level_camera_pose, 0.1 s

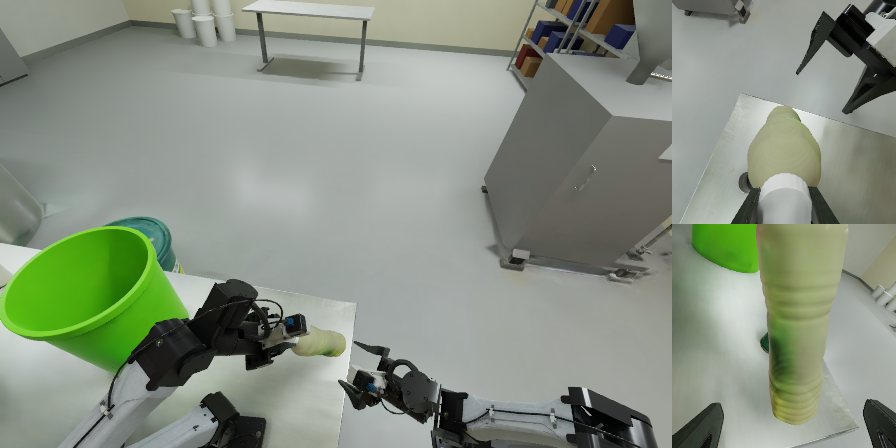R 56 735 240, -80 24 55, 40 -47 78, 92. L -81 610 248, 65 71 29, 20 22 -96, 29. Camera 884, 2 72 69, 100 -3 0
R514684310420524555540453578092 L480653312565571529520522404029

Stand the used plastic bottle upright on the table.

R513681311419521555541453578092 L480652312566570530518523405000
